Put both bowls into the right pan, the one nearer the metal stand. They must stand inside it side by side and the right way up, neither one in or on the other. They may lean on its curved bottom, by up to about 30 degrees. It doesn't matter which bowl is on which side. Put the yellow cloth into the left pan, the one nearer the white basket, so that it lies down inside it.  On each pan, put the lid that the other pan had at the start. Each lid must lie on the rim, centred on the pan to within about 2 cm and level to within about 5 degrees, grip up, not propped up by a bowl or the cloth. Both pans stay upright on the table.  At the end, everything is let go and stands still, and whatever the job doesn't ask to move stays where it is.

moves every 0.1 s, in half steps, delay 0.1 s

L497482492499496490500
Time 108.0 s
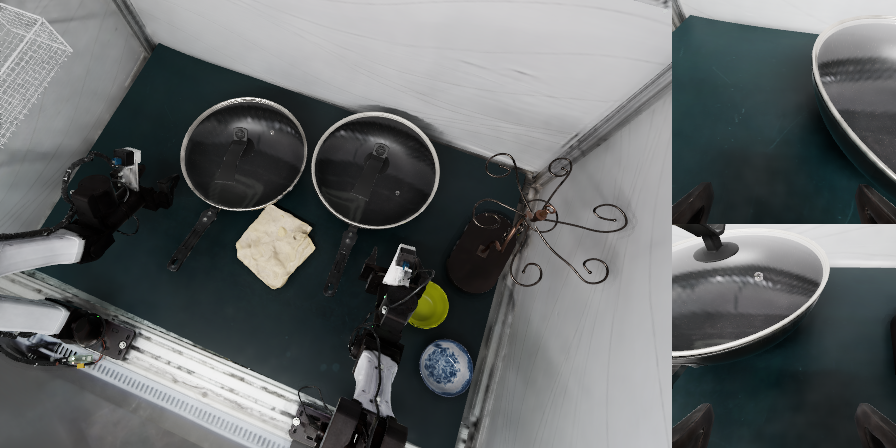C572 R533716299519544588597508475094 L391719352532548582594490469094

L496464484498490482500
L493436473498484467500
L491422466497480458500
L495426459493478453500
L498438456487476451500
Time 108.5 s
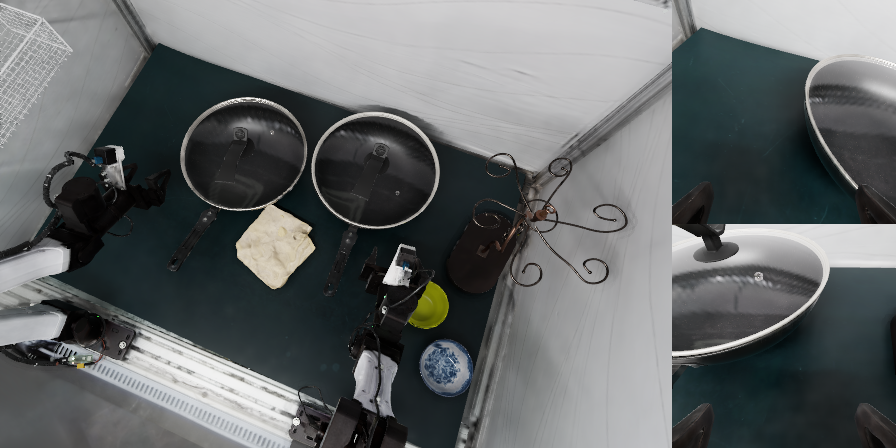C572 R533716299519544588597508475094 L390707349534540585594476474094

L505456458484476451500
L507466462483474449500
L514472466483472449478
L518472470484470451478
L527472473488468449489
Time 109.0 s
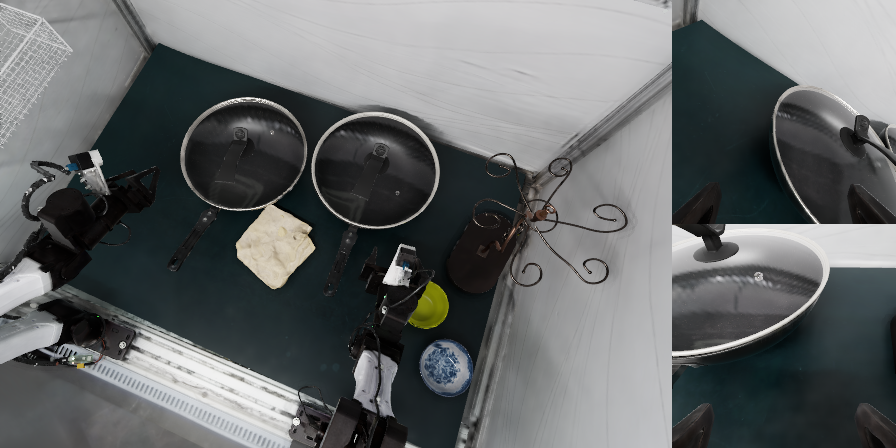C572 R533716299519544588597508475094 L394696341536534587584447486078

L531468480490466448500
L539466486494462446500
L542462491495460445500
L552468495495460445500
L557470500498458442500
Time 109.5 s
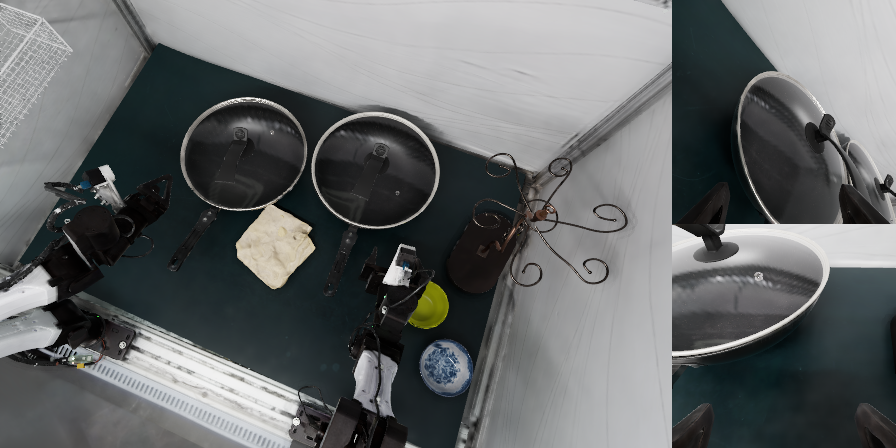C572 R533716299519544588597508475094 L407695334534533588567426502073

L561470501501458442500
L565470499504458439500
L565468499502458438500
L559468499504460439500
L537468503504466450500
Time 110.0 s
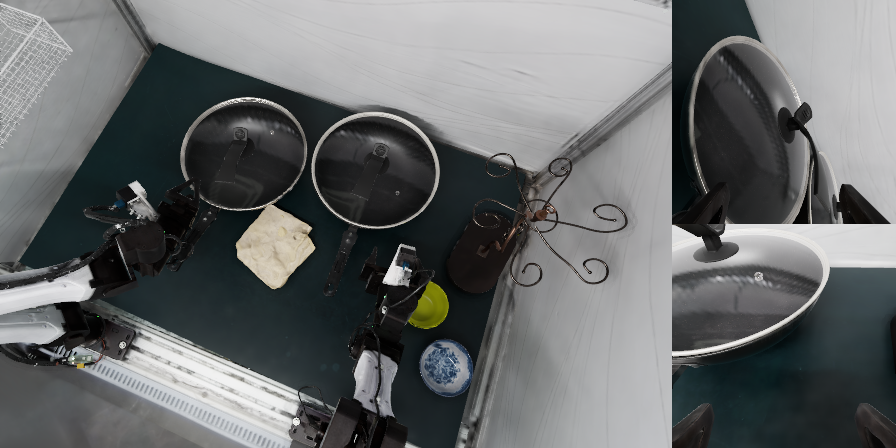C572 R533716299519544588597508475094 L424695331527528592542410515073

L528474503502470458500
L525478503501472465500
L531482500503476469500
L525490497501480476500
L514496497500484483500
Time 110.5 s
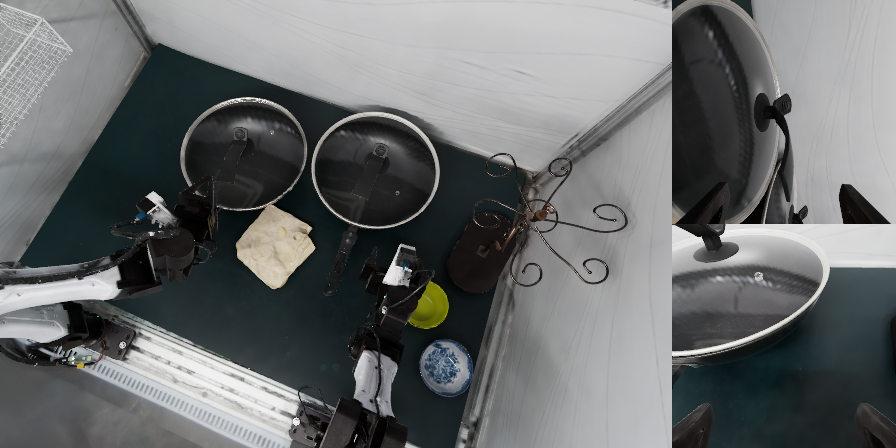C572 R533716299519544588597508475094 L432693330521523595519404519073

L510494501500486486500
L511494500500488489500
L513496498500488489500
L514498497500488492500
L513498498500490492500
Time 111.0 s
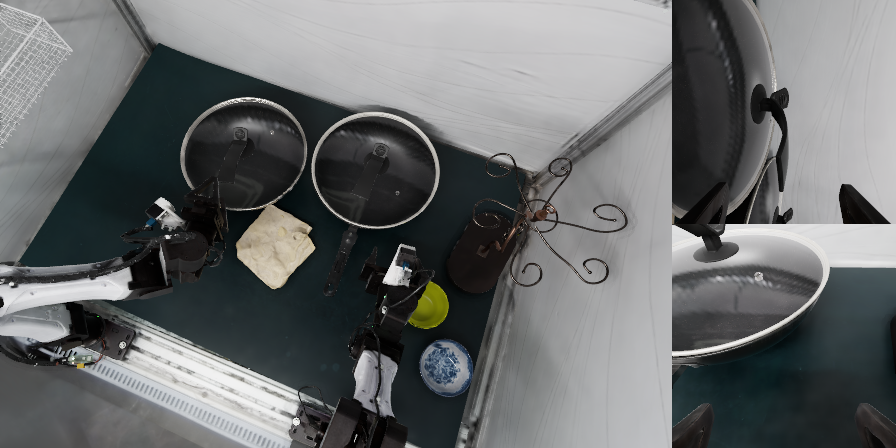C572 R533716299519544588597508475094 L437692329518521596507402520073

L508498500500490494500
L501498501500492497500
L499498501500494500500
hold
hold
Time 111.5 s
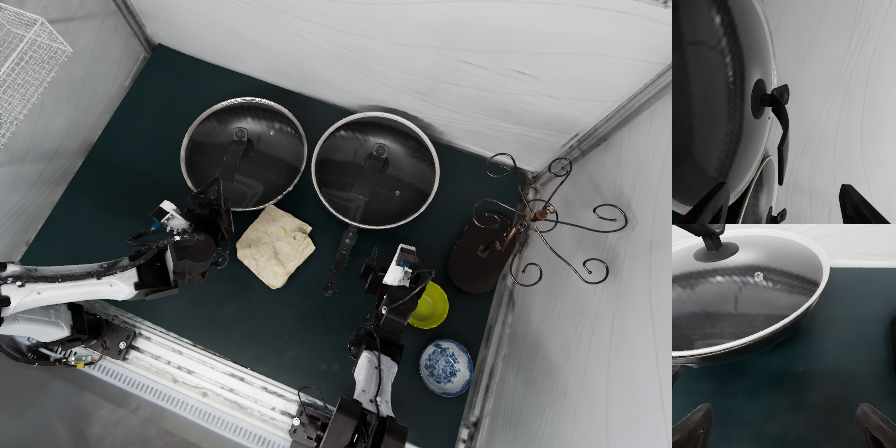C572 R533716299519544588597508475094 L438693329517521596502402521073

L499496501501496504500
hold
hold
hold
hold
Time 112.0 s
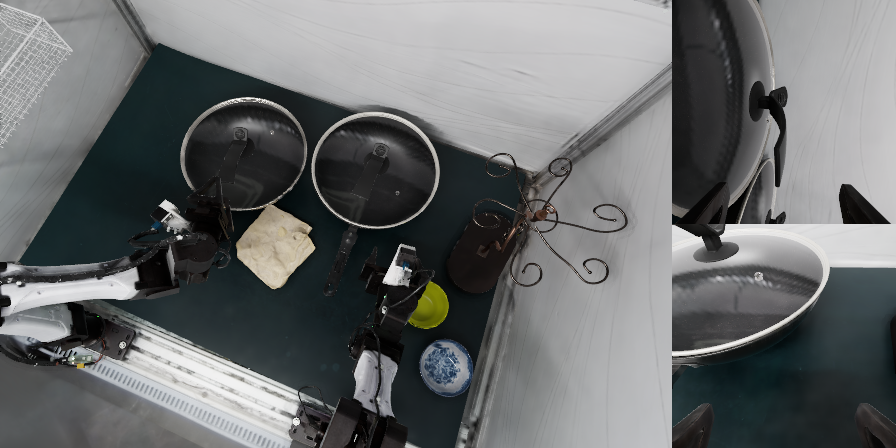C572 R533716299519544588597508475094 L438692329515521597503402521073

hold
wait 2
L501506507501498499500
L500512514
L502516530
L503512545
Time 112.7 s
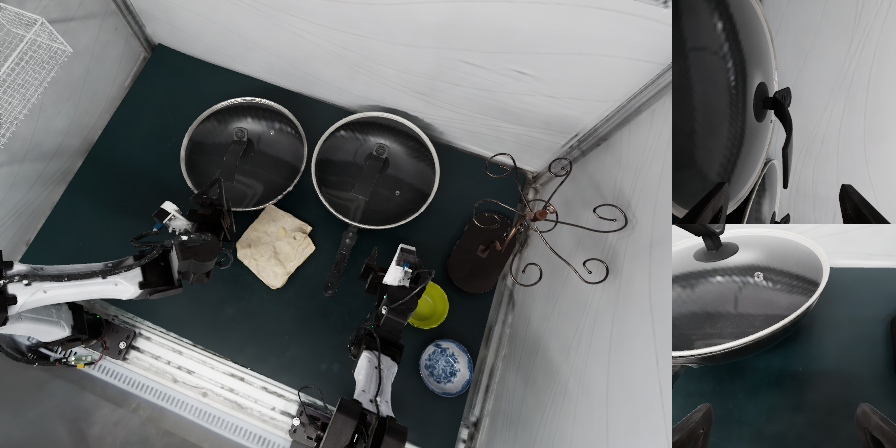C572 R533716299519544588597508475094 L439694330514521597504402521073

L505508558
L510504564503500494500
L515500562503504494500
L516500558501506493500
L515498554501506493493
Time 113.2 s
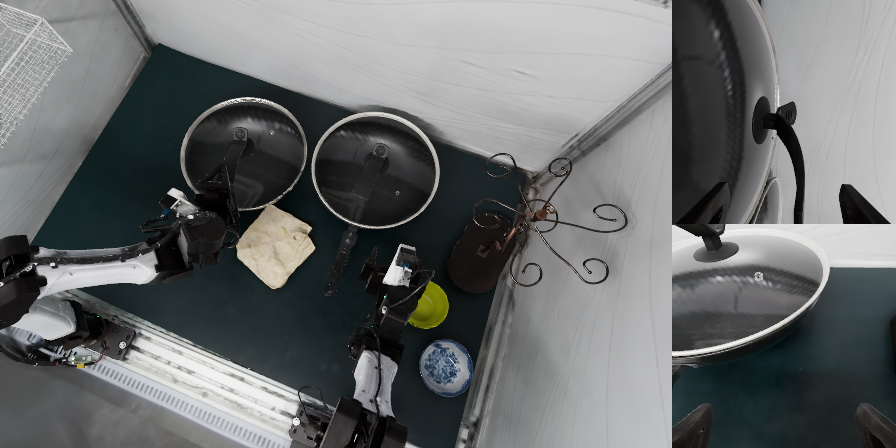C572 R533716299519544588597508475094 L439698340510521597505402520073

L513496549501506493494
L513494541501506496482
L512494534501506496485
L510492524501506496478
L507494518501506496486
